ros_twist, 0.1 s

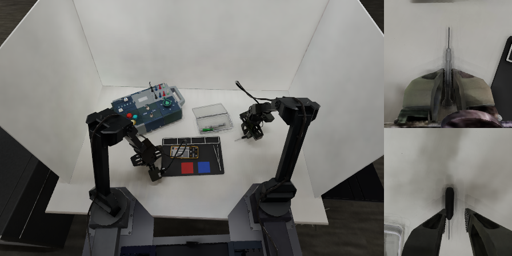R 359 -299 32, -1 -1 -100, -94 -34 1, 21. L 282 203 14, 47 19 -86, 37 -93 0, 9. Camera -193 10 961, 55 -3 -84, -5 -100 0

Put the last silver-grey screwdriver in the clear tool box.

right_twist: {linear: {x: 0.000, y: 0.000, z: 0.000}, angular: {x: 0.00, y: 0.00, z: 0.00}}
right_gripper: {position: 0.020}
left_twist: {linear: {x: -0.012, y: 0.004, z: -0.010}, angular: {x: 0.03, y: 0.03, z: 0.00}}
left_gripper: {position: 0.000}
